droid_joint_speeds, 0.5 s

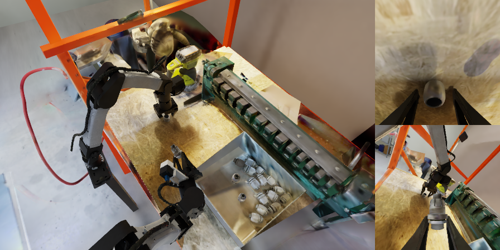R joints 12 84 24 60 -62 -35, 283 -20 205, 28 96 0, 79 -23 57, 31. L joints 8 120 85 -54 0 -79, 383 282 21, 1 0 -100, 100 -5 1, 57. Camera 137 -301 875, 30 47 -83, 85 -52 1

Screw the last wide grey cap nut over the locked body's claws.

[0.00, 0.00, 0.00, 0.00, 0.00, 0.00, 1.00, 0.00, 0.00, 0.00, 0.01, 0.01, 0.00, 0.38]
